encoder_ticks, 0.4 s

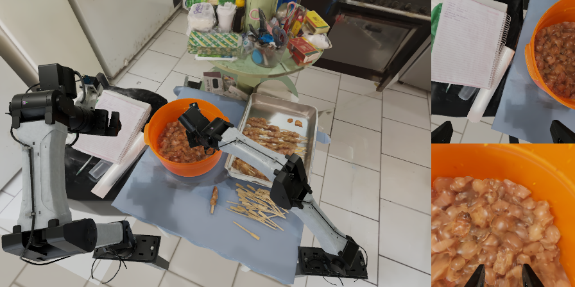R joints 55 146 141 -52 21 27, 401 133 108, 58 22 -79, 36 -93 1, 37. L joints 14 76 97 -83 5 12, 276 390 307, 48 3 -88, 1 -100 -3, 95. Camera -105 41 853, 53 3 -85, 7 -100 1
2674,3710,3651,1458,2285,2356,37,2209,2917,3157,1107,2109,2187,95

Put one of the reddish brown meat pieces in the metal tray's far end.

2678,3730,3680,1465,2306,2369,37,2209,2917,3157,1107,2109,2187,95
